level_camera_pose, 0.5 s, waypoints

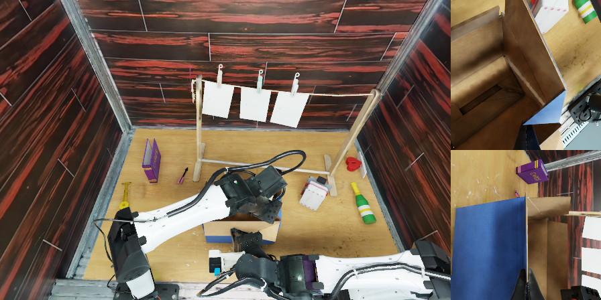R 26 677 241, -46 42 78, -2 -88 47, 3. L 133 678 308, 45 86 23, 79 -26 -56, 0. Camera 893, 0 78 63, 100 0 0
R506669310454542578498412547003 L533670327545586523579474444000

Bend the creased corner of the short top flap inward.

R506669310454542578498412547000 L532664327549583525577472442001
